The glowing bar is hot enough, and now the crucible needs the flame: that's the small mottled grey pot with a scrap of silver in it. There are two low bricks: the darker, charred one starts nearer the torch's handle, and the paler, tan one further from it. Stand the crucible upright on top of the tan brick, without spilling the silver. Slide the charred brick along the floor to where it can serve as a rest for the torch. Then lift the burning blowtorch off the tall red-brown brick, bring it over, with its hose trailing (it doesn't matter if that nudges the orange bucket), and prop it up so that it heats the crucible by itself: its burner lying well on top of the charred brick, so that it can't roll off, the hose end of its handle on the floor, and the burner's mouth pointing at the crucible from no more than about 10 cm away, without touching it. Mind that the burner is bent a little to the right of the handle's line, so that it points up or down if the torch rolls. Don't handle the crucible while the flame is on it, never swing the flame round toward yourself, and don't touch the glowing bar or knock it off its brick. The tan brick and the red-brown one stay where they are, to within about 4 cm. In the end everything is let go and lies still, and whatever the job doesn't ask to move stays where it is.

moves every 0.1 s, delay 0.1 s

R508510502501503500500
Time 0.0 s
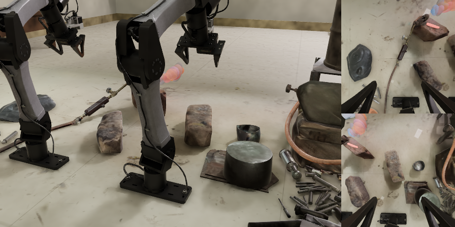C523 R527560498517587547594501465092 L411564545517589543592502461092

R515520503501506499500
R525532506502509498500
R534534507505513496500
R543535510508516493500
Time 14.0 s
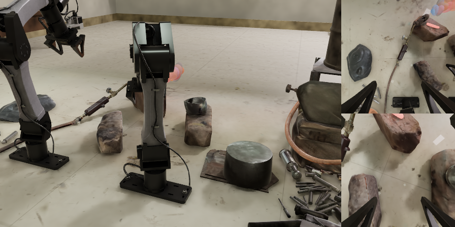C523 R475605525497588547600503502092 L411564545517589543592502461092

R440501500496494505500
R445503501497495506500
R455504500498496506500
R461502502499497506500
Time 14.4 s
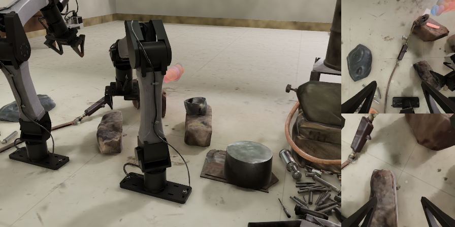C523 R457611524491592538599505512092 L411564545517589543592502461092

R469496505501498506500
R474491507503499506500
R482486508504501506500
R488484507505502505500
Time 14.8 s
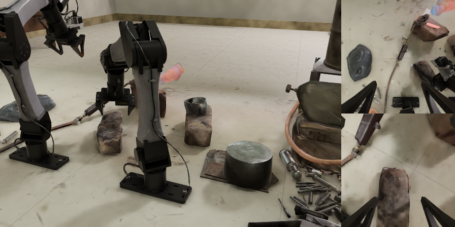C523 R451615523488593535599507515092 L411564545517589543592502461092

R492483507505502504500
R493483506505502504500
R493483505505502504500
R493483505505502504500
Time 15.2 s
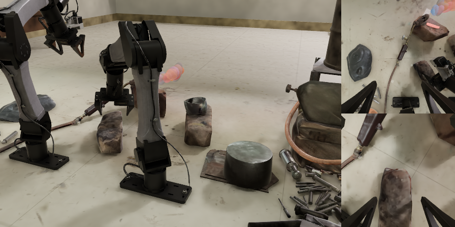C523 R450615524487593535599508515092 L411564545517589543592502461092

R494484505504501503500
R496486504504501502500
R498489502503501502500
R500493499
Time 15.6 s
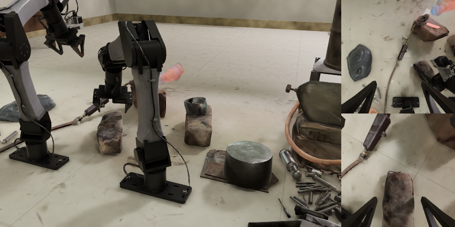C523 R448613525485591538598510514092 L411564545517589543592502461092

R501495499
R501497499
hold
R501502499
